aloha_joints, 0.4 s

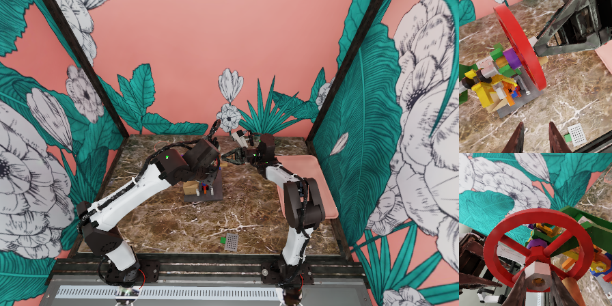R joints 13 108 70 35 -83 58, 377 -46 262, -11 99 0, 49 6 -87, 24. L joints -53 98 111 -70 -16 -23, 286 5 289, 52 -25 -82, -43 -90 1, 28. Camera -122 -60 910, 63 -1 -78, 1 -100 2
[-0.924, 1.714, 1.933, -1.223, -0.271, -0.396, 0.30, 0.236, 1.886, 1.228, 0.617, -1.452, 1.016, 0.27]

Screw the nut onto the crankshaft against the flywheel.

[-0.924, 1.714, 1.933, -1.223, -0.271, -0.396, 0.30, 0.235, 1.887, 1.231, 0.632, -1.435, 1.829, 0.19]
